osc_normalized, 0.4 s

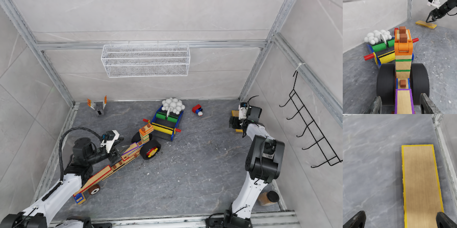R 517 -468 65, 67 -7 -74, -11 -99 -1, 81. L 331 153 184, 59 -75 -29, -78 -62 2, 45. Camera -67 -30 912, 61 -4 -79, -5 -100 2

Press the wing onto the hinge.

[0.040, -0.021, -0.047, -0.003, 0.003, -0.003, -0.80, 0.000, 0.000, 0.000, 0.000, 0.000, 0.000, -0.01]
